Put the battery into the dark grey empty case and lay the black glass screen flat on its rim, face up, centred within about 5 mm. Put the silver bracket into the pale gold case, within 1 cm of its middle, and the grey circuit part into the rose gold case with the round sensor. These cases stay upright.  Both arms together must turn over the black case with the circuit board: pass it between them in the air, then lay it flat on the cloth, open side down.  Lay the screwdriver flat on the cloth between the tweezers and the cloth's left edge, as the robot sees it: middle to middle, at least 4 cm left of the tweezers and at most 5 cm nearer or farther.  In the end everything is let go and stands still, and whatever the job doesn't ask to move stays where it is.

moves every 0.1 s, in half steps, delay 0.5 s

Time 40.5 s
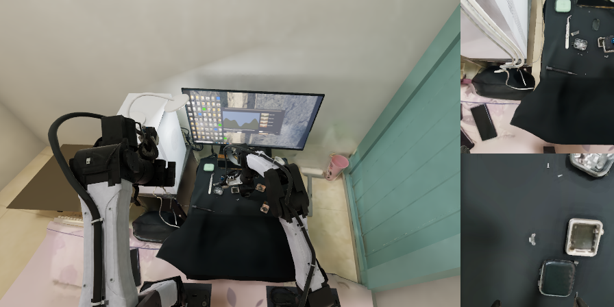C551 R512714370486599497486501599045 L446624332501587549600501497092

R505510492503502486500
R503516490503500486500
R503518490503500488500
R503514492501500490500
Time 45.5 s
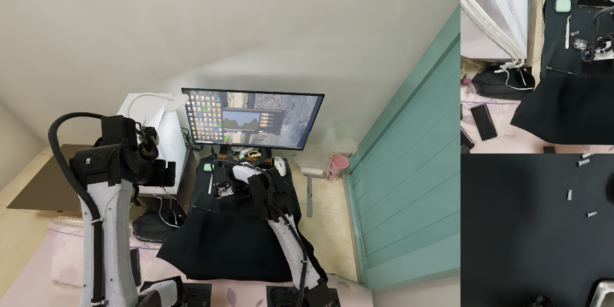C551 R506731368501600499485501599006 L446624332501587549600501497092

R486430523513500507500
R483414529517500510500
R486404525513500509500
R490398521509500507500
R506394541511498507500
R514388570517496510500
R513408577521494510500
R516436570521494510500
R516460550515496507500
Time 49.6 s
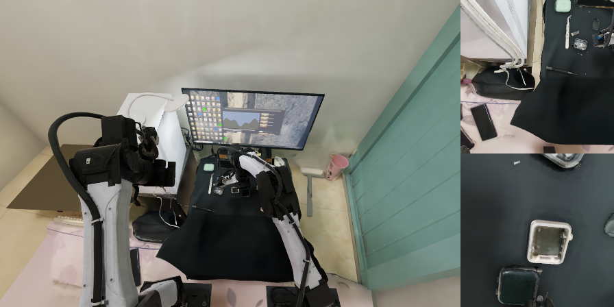C551 R510720379497600506481494598006 L446624332501587549600501497092

R466508517
R472510518
R472544503498502498500
R480580482490502495500
R488588477487504493500
R492580481488504495500
R495568488492504495500
R499564488492502495500
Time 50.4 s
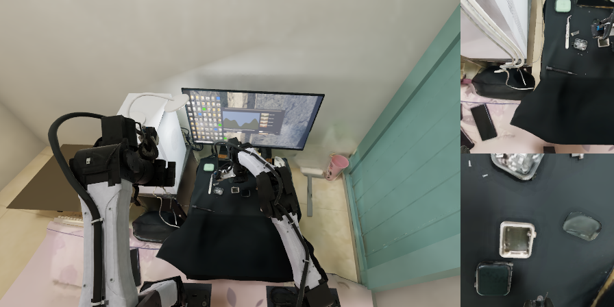C551 R505713385494599513481486597006 L446624332501587549600501497092

R499564486492502495500
R499564484492502495500
R500564482492502495500
R500566478490502495500
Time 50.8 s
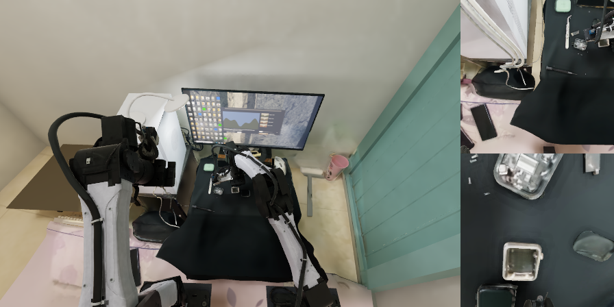C551 R504719383495599510482489598006 L446624332501587549600501497092

R502572474489502493500
R503570472489502493500
R502564474491502493500
R502558478490502495500
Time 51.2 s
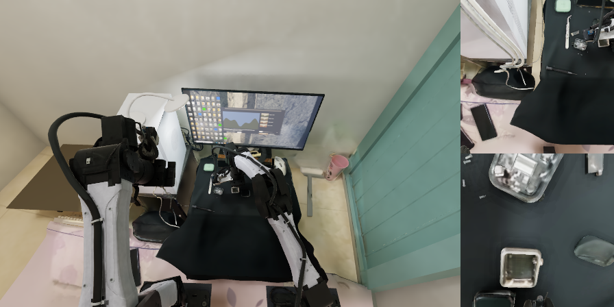C551 R504721384495599511482489598006 L446624332501587549600501497092

R504556476491500493500
R504556474489500493500
R506556474489500493500
R504548478490502495500
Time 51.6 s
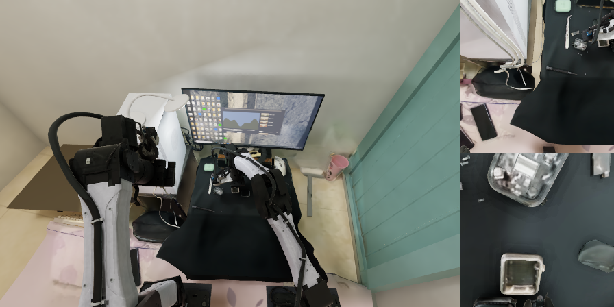C551 R503723384495599510482489598006 L446624332501587549600501497092

R503528488496502496500
R502508496
hold
R504502498
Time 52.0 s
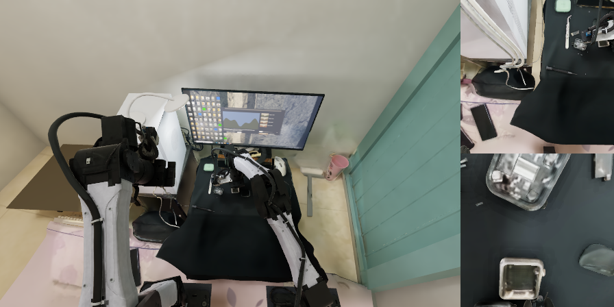C551 R503725383495600509482491598006 L446624332501587549600501497092

hold
hold
hold
R500498500500500500514 L500500500500500500460
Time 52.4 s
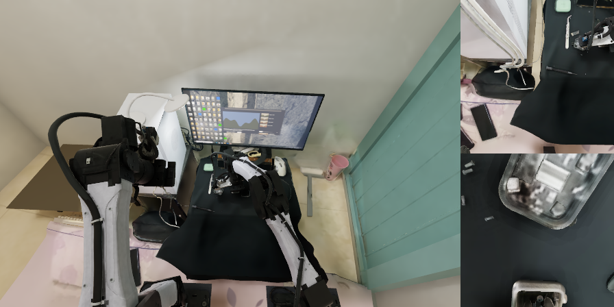C551 R504730380497600506482494598006 L446624332501587549600501497092

R500498500500500500506 L500500500500500500460
L500500500500500500461
L500500500500500500480
L500500500500500500490
hold
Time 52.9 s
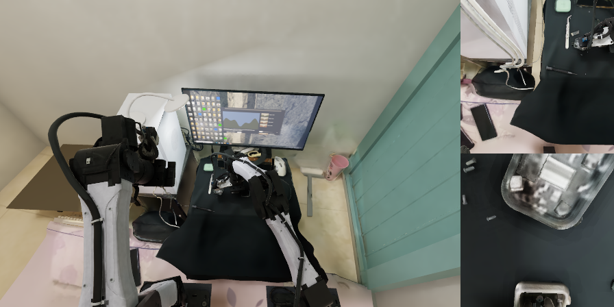C551 R504730381498600506482494598009 L446624332501587549600501497082

hold
hold
R497478508504500502500 L520522500498490500500
R495460516508500505500 L542542500494478497500
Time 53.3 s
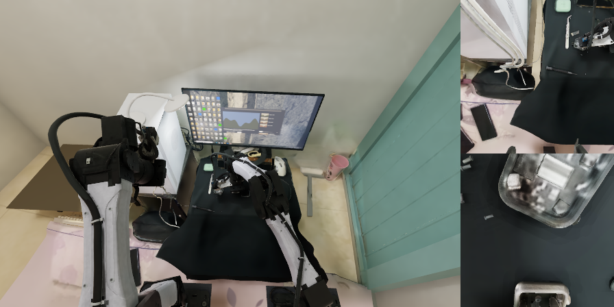C551 R504730381498600506482494598012 L446624332501587549600501497033

R490442521510500505500 L553560495490468497500
R490432525513500507500 L545564496492458497500
R487422533515500507500 L536568497492450497500
R487418533515500507500 L528564499494450499500
R485404533517500510500 L522562500494450499500
R485384535519500510500 L518562504494452499500
